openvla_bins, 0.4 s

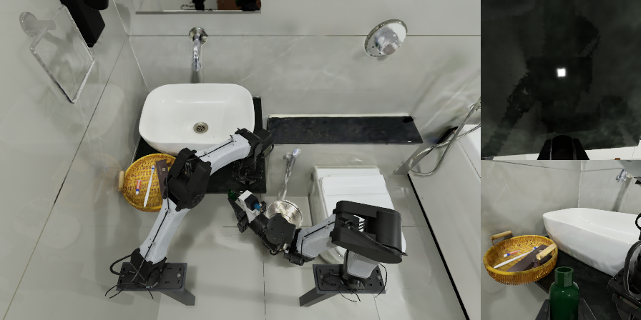R -20 119 805, -68 -60 41, 73 -58 37, 22. L 27 82 1004, 1 58 82, 100 7 -6, 17. Camera 905, -1 -56 -83

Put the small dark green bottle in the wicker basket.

110 122 105 131 132 129 29 133 148 103 118 112 88 6
